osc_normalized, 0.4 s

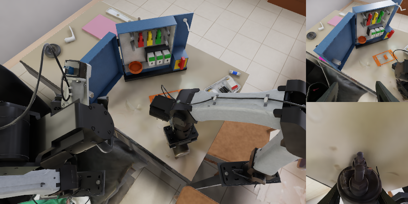R 114 -65 31, -17 -4 -98, 23 -97 0, 50. L 161 175 303, 81 -15 -57, -17 -98 1, 60. Camera -60 53 693, 46 -5 -88, -6 -100 2

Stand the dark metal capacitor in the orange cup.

[0.033, 0.011, 0.266, 0.009, -0.069, 0.000, 0.18, 0.000, 0.000, 0.000, 0.000, 0.000, 0.000, -0.29]
